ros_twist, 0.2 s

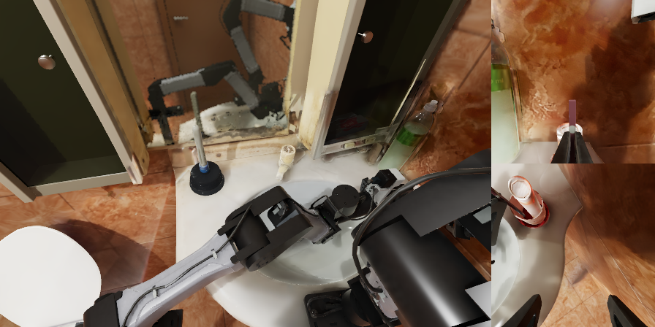R 89 -469 144, 31 -30 -90, -45 -88 14, 66. L 221 -436 99, 10 -95 29, -99 -10 1, 5. Camera -51 3 557, 66 -8 -75, -11 -99 0

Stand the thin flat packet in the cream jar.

right_twist: {linear: {x: 0.000, y: 0.000, z: 0.000}, angular: {x: 0.00, y: 0.00, z: 0.00}}
right_gripper: {position: 0.066}
left_twist: {linear: {x: -0.001, y: 0.000, z: -0.050}, angular: {x: 0.00, y: 0.00, z: 0.00}}
left_gripper: {position: 0.001}
